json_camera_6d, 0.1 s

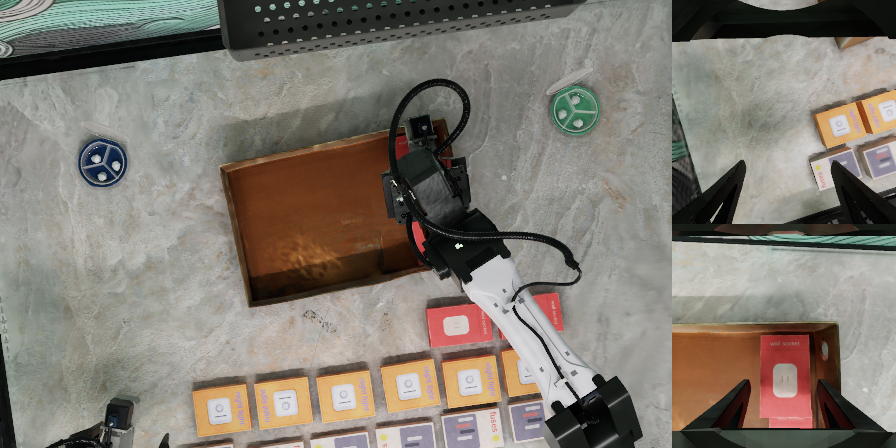R 118 -76 1201, -11 -46 88, 98 -21 1, 70. L -279 291 1145, 9 -42 90, 98 17 -2, 90. Camera 1273, 0 -4 -100
{"right": {"position": [0.118, -0.076, 1.201], "rotation": [-0.176, -0.863, -0.473, 0.978, -0.208, 0.014], "gripper": 0.070}, "left": {"position": [-0.279, 0.291, 1.145], "rotation": [0.151, -0.892, -0.426, 0.985, 0.175, -0.015], "gripper": 0.090}}

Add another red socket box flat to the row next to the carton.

{"right": {"position": [0.118, -0.076, 1.202], "rotation": [-0.177, -0.865, -0.470, 0.978, -0.209, 0.016], "gripper": 0.070}, "left": {"position": [-0.279, 0.291, 1.145], "rotation": [0.152, -0.891, -0.428, 0.984, 0.175, -0.014], "gripper": 0.091}}
